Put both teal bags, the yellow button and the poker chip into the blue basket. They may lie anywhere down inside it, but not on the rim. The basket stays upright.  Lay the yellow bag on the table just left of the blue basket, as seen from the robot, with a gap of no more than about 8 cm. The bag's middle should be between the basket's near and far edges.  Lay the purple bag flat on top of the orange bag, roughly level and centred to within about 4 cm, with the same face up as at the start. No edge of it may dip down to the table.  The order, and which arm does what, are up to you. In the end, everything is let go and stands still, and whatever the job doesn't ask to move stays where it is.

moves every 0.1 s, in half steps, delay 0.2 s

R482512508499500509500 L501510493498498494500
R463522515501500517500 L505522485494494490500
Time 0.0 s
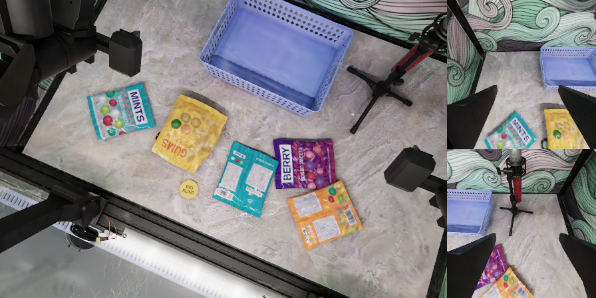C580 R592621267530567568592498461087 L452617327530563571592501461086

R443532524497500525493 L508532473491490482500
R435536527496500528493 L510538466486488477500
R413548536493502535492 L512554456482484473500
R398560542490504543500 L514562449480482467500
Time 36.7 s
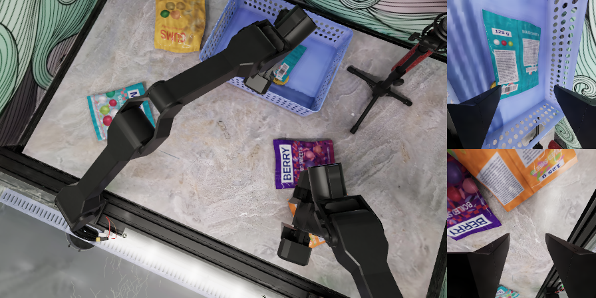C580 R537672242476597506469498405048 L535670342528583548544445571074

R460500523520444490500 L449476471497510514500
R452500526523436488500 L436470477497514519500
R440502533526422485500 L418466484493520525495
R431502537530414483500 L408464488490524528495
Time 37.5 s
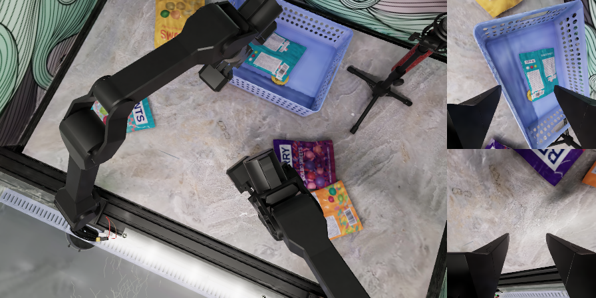C580 R516674253481597516559525423050 L511659335517591537567462564075

R417502545538412476500 L398526490481524523494
R417502545537412474500 L398530490480522519500
R413500547538414471500 L400534489478522515495
R413500547540416471500 L400534489478522515500
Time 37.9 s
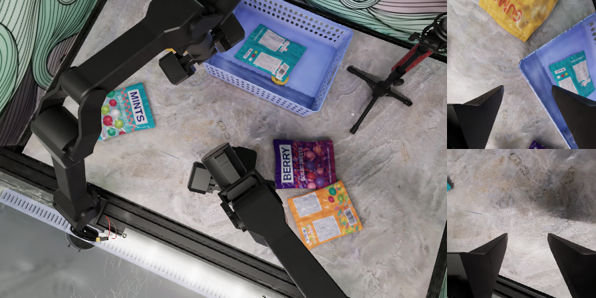C580 R498675264481594529596524488054 L487661332505598522584484552066

R411502547541418468505 L400538489477520512500
R410502550542420465505 L402536488478518509500
R408500551543422463505 L401536487476514505494
R407500552544424460500 L402536488476514504494
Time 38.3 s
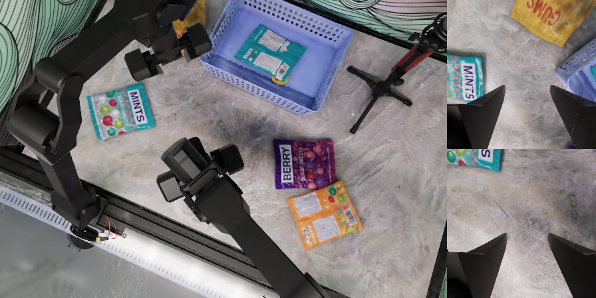C580 R481675273478589541587499549057 L467668330498600506591499541063

R405500552545426458500 L404536488475512497500
R402500551546426455500 L404536488474510495500
R402500551547430452500 L411532489478506494494
R405502552547434450500 L419530492480506493494
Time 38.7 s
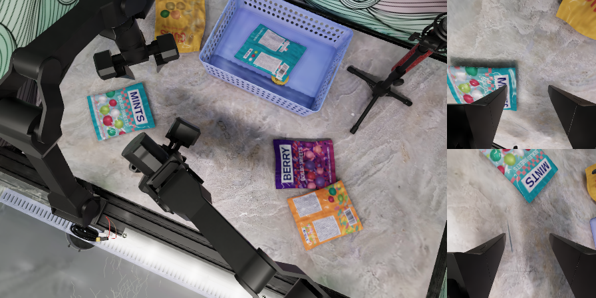C580 R464676282476582552551466579059 L450674328498600491594505533058

R422500543539448458505 L432526491484504492500
R436502533531458465505 L442524491485502491500
R449500528525468472500 L457516496491502493500
R452500526523472473500 L468514496491502493500
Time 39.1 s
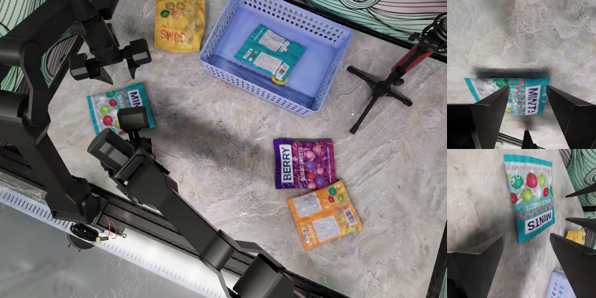C580 R445678293473572563492433574063 L432680326503597476596504529052

R473500513515484483500 L482506499
R491500504506494493500 L495502498
hold
hold
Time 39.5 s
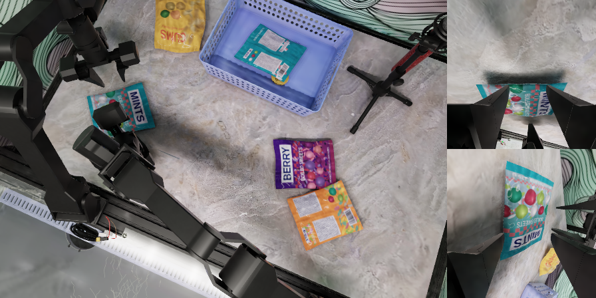C580 R437678297472568568471427562064 L426682326507596471596501528052

hold
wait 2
R497502499 L492508501
R493504494 L483516501
R494516496 L487532499
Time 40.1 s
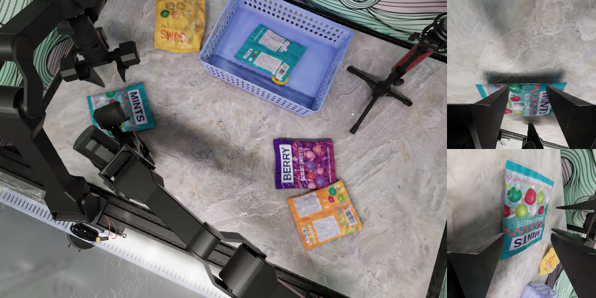C580 R437678297472568568471427562064 L426682326507596471596502528052

R495528498 L496544495
R498526501 L500534496
R501518502 L500520496
R500510504 L502510495
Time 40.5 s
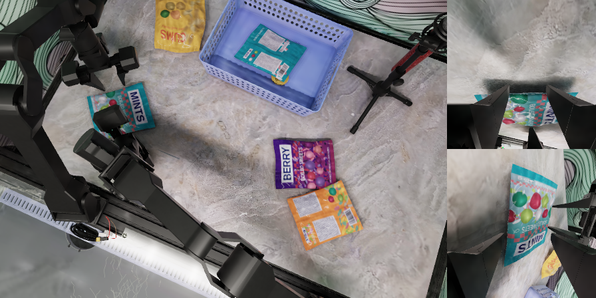C580 R436681296472568568471427561064 L425687325507595471596501529052

R497506508 L502510495
R496506510 L501506497
R493502514 L500502496
R494498518
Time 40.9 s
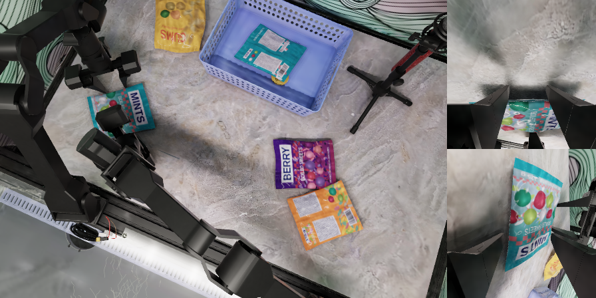C580 R436684297473568568471427562064 L425691324507596471596501528052

R493498514 L501500497
R496492510503498503500
R498488505509496505500
R499484503513494505500 L501502497
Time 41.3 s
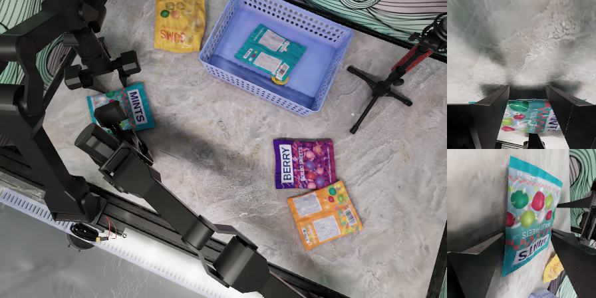C580 R435684299473569567470427562064 L425691324507596472596501528052

R499480503514492507500
R497474503515494509500
R499474507516496508500
R499476507516498508500
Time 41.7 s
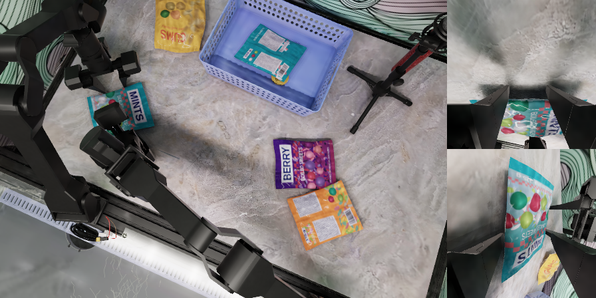C580 R434683300468563570470423556065 L425691324507596472596501528052

R497478508516498508500
R492486518511500506500
R488494529505500502500
R492498523503500501491 L499496503
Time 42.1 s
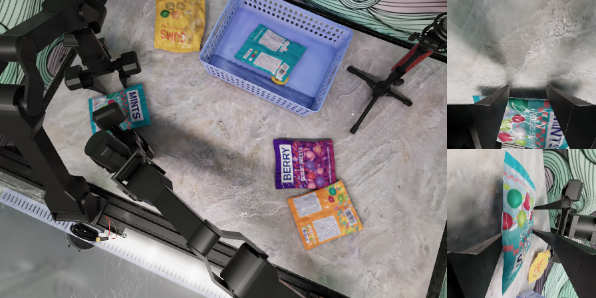C580 R434678301462553576474415546065 L425691324507596471596501528052

R499502509500500500491 L496492506
R502502499500500500480 L498492510
R502502495500500500486 L498494510
R503502497500500500472 L498494510
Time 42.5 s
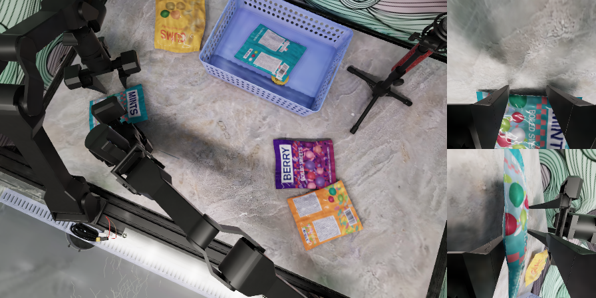C580 R433678305462551577475414544050 L425690324507596471596501528052

R502500495501500502490 L498492510
R500500496501500502470 L497492508
R501502497500500500483 L497496508
R506486500500500500487 L497484508
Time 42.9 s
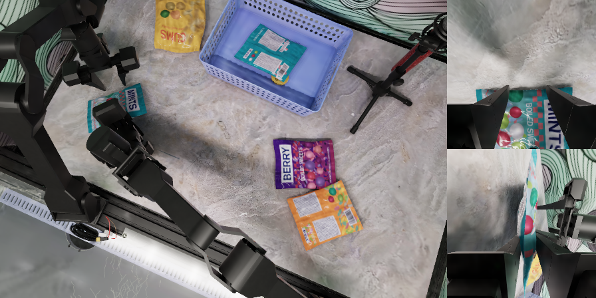C580 R433678304461551577475414544015 L424689326507596471596501529052

R512472504500500500489 L496468512
R523446508500500500489 L488444529504500500500
R532422515500500500489 L482426544509500501500
R527434513 L484438539506500500500
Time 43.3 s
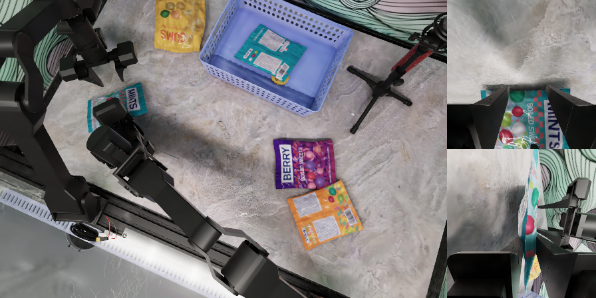C580 R434677304462551577475414544011 L424686327507595471596501529052

R518452508 L487458527504500500500
R507480501 L494482511
R500490500 L498494505
R498496501
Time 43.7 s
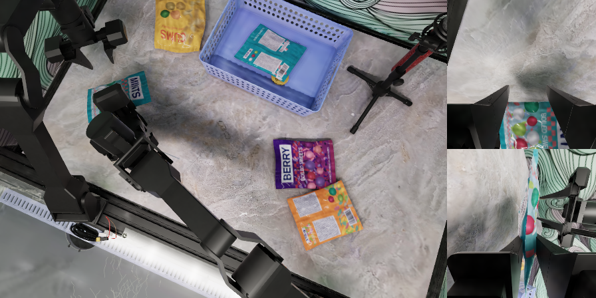C580 R439664307462551577475414545011 L421674335508597475596500529052

hold
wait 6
R516494507
R529490512499500498490
R552486522498500494490
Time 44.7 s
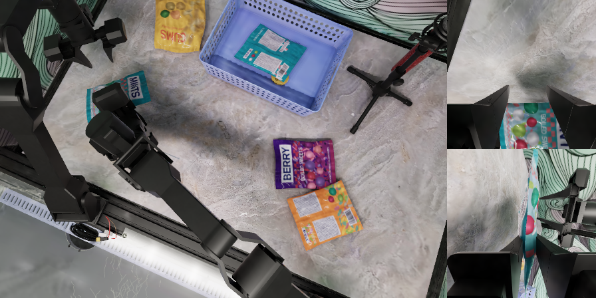C580 R439664307462551577475414545011 L421673335508597475596500529052

R569482530497500493490
R591476538495500493490
R607470544493500494490
R618466549492502492490
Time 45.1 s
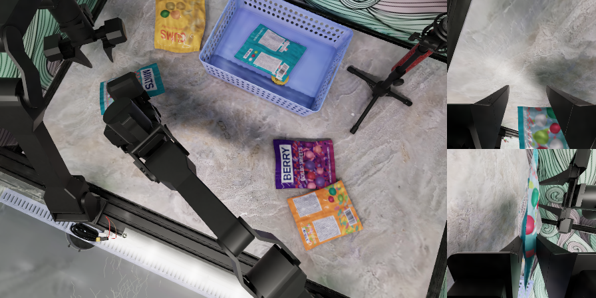C580 R450660312463553576473416546011 L421673335508597475596500529052

R618466549492502492490
R615466548493502494490
R615464548494502496490
R616464550494504496490
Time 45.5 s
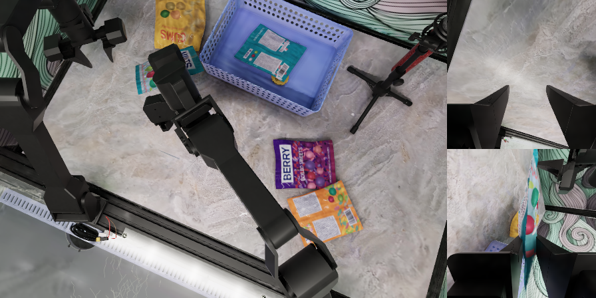C580 R471654320466558574470419550011 L421673335508597475596500529052

R616464550492504497490
R618476549492502497490
R618490551493502499490
R616514550491502499490
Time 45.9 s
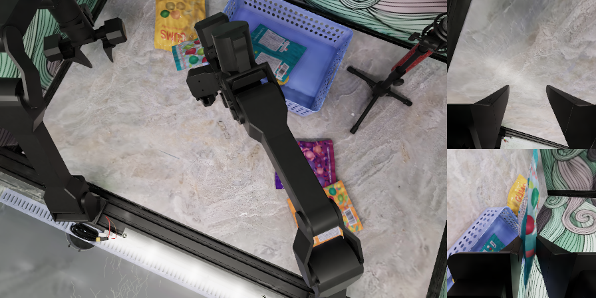C580 R494646330469562572470422555011 L421673335508597475596500529052

R612536547491502499490
R604560543491502499490
R597576542490502502490
R574576532492500501490
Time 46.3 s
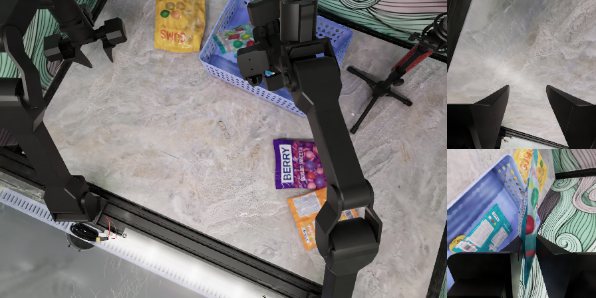C580 R521649341470567568471426560011 L421673335508597475596500529052

R556576525
R527556513498500501490
R508542503
R500518500498500501514
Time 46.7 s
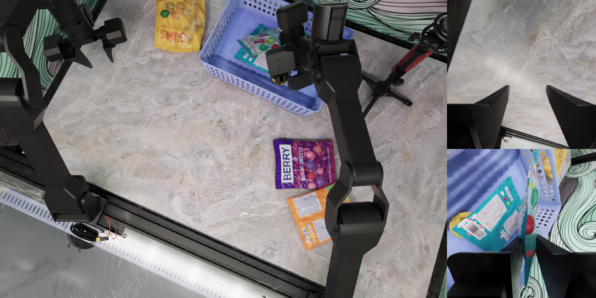C580 R535664346470569565472428563011 L421673335508597475596500529052

R498506501
R500500500500500500518
R500502500
R500508500498500501521
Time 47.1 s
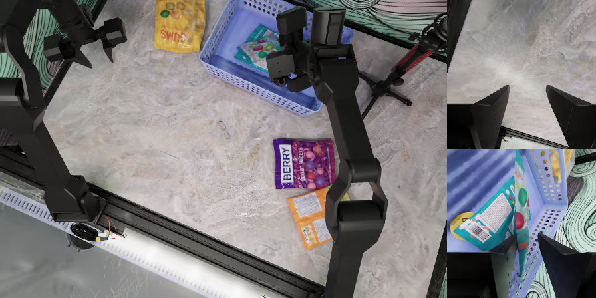C580 R535667347470570565472428564028 L421673335508597475596500529052

R503506501500500500521
R500506500500500500529
R497506499498500501516
R500498500500500500521
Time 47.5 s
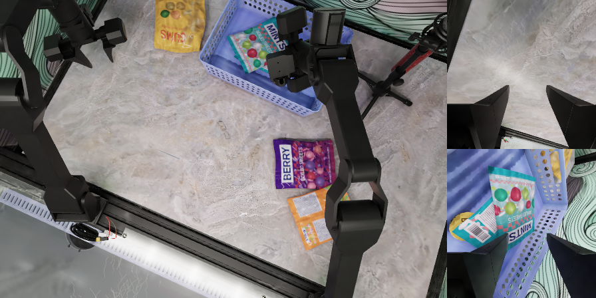C580 R535667347469569565472428564055 L421673335508597475596500529052

R499498503500500500508
R501504502500500500506
hold
hold
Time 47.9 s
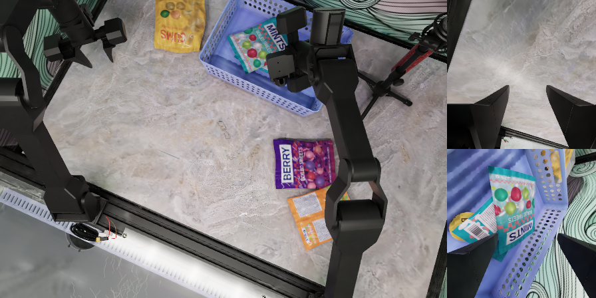C580 R535667347469570565472428564081 L421673335508597475596500529052

hold
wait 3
R503496492 L521502489502510499500
R505488485 L540504477504520500500
R512482471 L562506466506530500500
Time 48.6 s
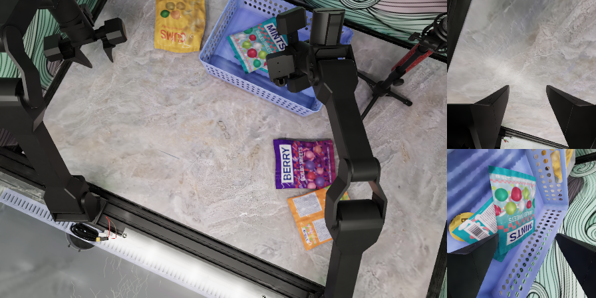C580 R535668347469570565472428564079 L421673335507597475596500528052

R519478462497502499500 L566506462507532497500
R527480445490502498500 L587508449509544496500
R534482436484502498500 L607510439511554495500
R543492422473504498500 L620510433513562495500
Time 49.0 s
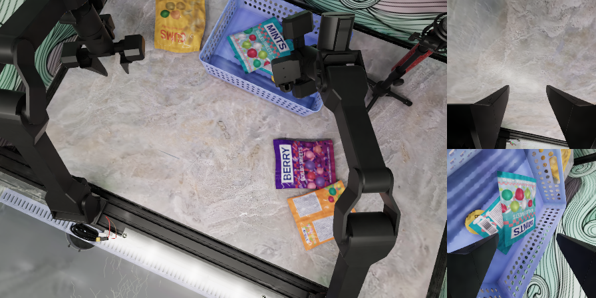C580 R538663340470570564473429565079 L433674328504598478600498508052

R548496413466506497500 L620510433515564494500
R551498408464508497493 L620510433512566493500
R552500405464508497493 L619510431512566493500
R554510406462508498494 L619508431511566491500
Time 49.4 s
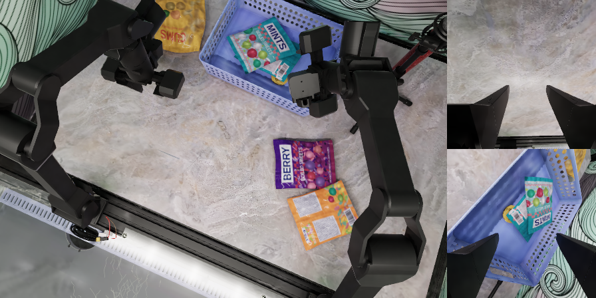C580 R545661327472580553474440576079 L454676316501599485595495471052

R552518407463508500500 L621508431511564491500
R551532410466510501494 L621506433511562489500
R552542411466510501500 L621508433509560490500
R547550414467512503500 L621508433509556490505
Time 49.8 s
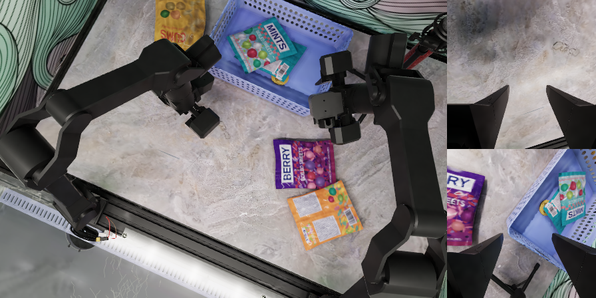C580 R557662306475592531479464591067 L480678300502600494568494427052

R545554416469512504500 L621508433511554489505
R542554424472512505495 L620508433509550490505
R542552429472510505495 L618508434509548490500
R536542440476510505500 L598506444507538491500
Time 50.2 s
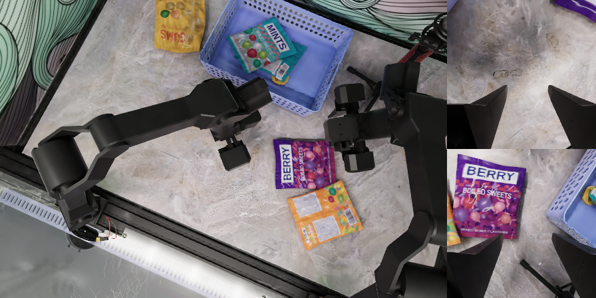C580 R566671289475596512487484598065 L504680286508600498534495406058

R530538447480508504500 L579504455505530491500
R520528464486506503500 L562504466504522494500
R513520475490504502500 L557504470504520494500
R506508489 L532502483501512497500
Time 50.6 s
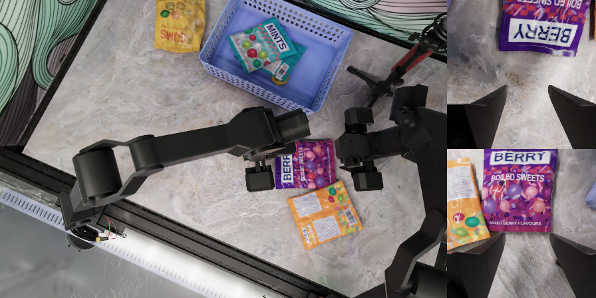C580 R572678278472596500494498600061 L521682277514599499511497401058

R502502495 L508500494
hold
hold
hold
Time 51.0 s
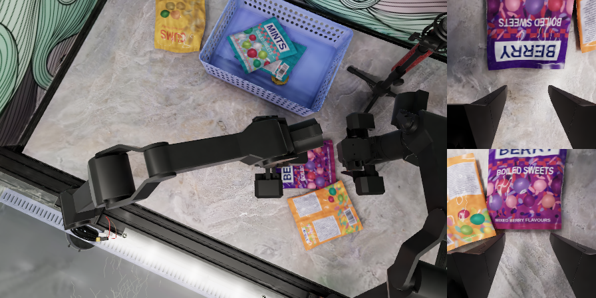C580 R574680275471596497495502600061 L528682273516599499503499400058

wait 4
R505512502 L511508500
R510524504 L522516502
R504540500 L520530501
R500548500 L512544502
R497538497 L506536500
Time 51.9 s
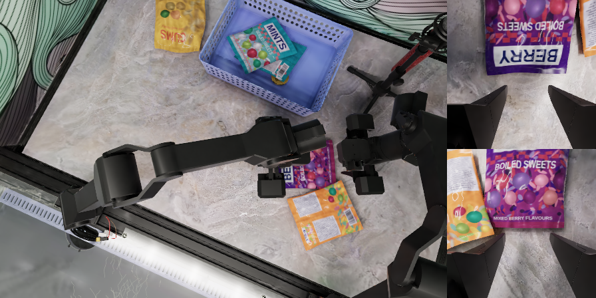C580 R575683275471596496495502600061 L530685273516599499502499400058

R496522500 L504520500
R492510501 L509508501
R487508501 L512506502
R486504497 L515502500
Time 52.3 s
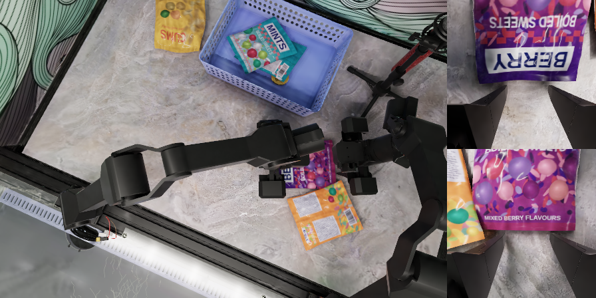C580 R575690275471596497495502600061 L532691273516599499502499400058

R481504497 L518500501
R485502506 L513498510
R492498516 L509496518
R500500500500500500500 L500500500500500500500
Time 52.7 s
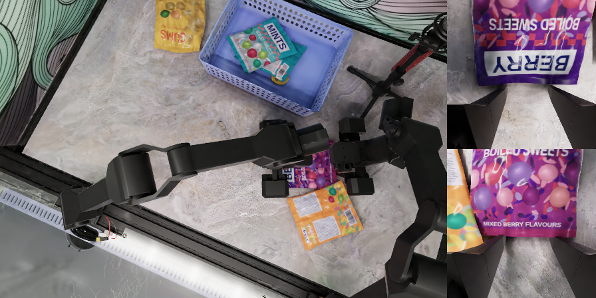C580 R574690275473596497495501600061 L533691273514599499502499400058

R500500500 L500500500500500500500
R496500500 L506498500
hold
hold
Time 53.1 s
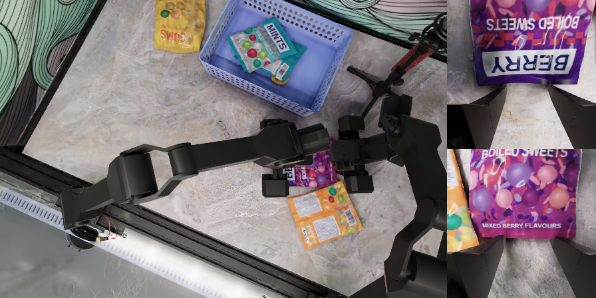C580 R574690276473596497496501600060 L533691274513599500502499400059

R496502500
R496500500499500503500 L507500501
R494500500 L511500500501498497500
R496500500 L508500499
R496500500499498503500 L507500501
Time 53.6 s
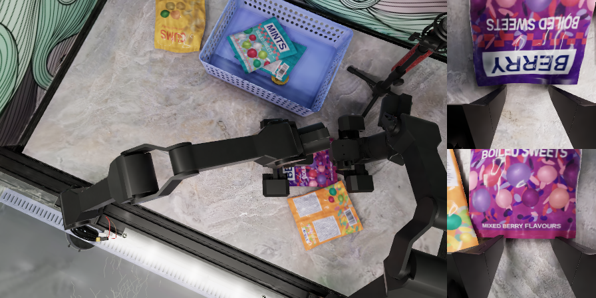C580 R573690277473596497495502600060 L533691274513599499502499400059

R496500500 L512498502
R496502500 L512496502
R496500500500500504500 L512498502500500496500
R493500499 L509498501
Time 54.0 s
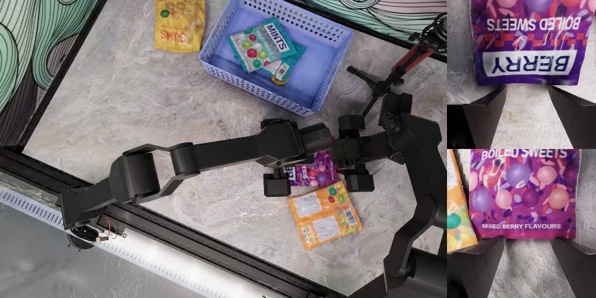C580 R574690277473596497496502600060 L534691274513599500504499400059

R495500498 L508498499
R493500499 L507498501
R493500499 L508498499
R493500499 L508498499
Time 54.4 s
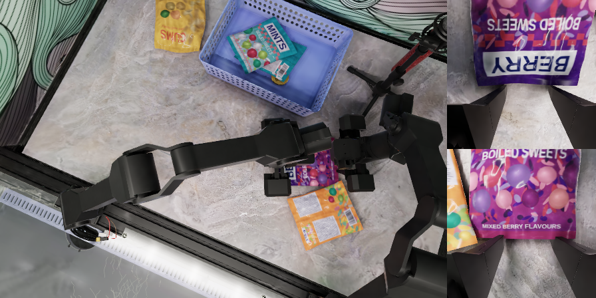C580 R574690277473596497496502600060 L534691274513599500504499400059

R494500500 L508498499
R494500500 L507500501
R493500499 L508498499
R493502499 L508498499
R493502499 L508498499
R495500498 L508498499
R494502496 L506498500
R493500499 L506498500
R493500499 L509498501
R495500498 L508498499
R493500499 L508498499
R494500500 L506500500
R494500500 L506500500
R495500498 L508498499
R495498504 L509494505
R496494510 L507490512
R496488517 L507486517
R494482522 L507478523
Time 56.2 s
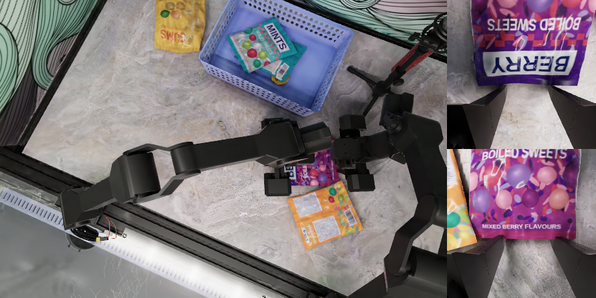C580 R574690277473596497495502600060 L534691275513599500504499400059

R492484518 L508478520
R496478510 L506476510
R494474502 L508470503
R496472500 L506464500
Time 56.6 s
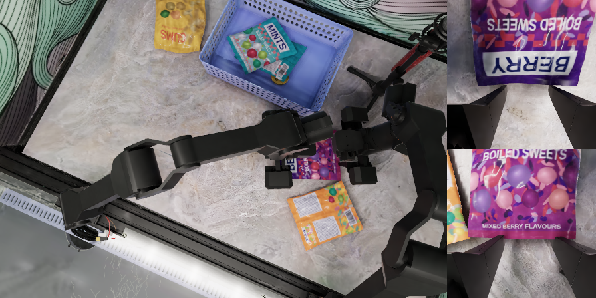C580 R574687281473596497495502600060 L534689279513599500504499400059

R494470500 L506464500
R494476500 L506470500
R496480500 L506472500
R495478498 L506470500
